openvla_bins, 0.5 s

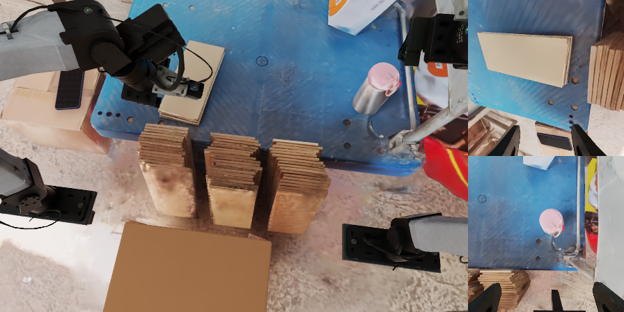R 331 -168 501, 6 -9 99, 99 10 -5, 92. L -166 -150 647, 5 -1 100, -23 97 2, 52. Camera 717, 0 -37 -93

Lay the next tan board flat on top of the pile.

128 128 128 128 128 128 255 128 128 129 128 128 128 144
